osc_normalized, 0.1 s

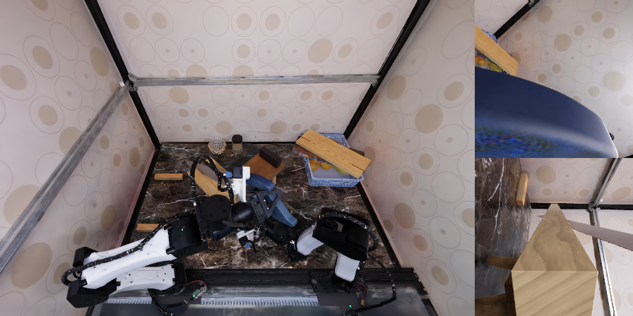R 236 48 139, 63 77 1, -1 0 100, 19. L 146 -24 422, 51 -86 -3, -50 -33 80, 28. Camera -121 74 891, 65 0 -76, -1 -100 -1

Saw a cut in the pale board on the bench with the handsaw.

[0.000, 0.000, 0.000, 0.000, 0.000, 0.000, 1.00, 0.092, 0.083, -0.047, -0.004, -0.003, 0.018, 1.00]
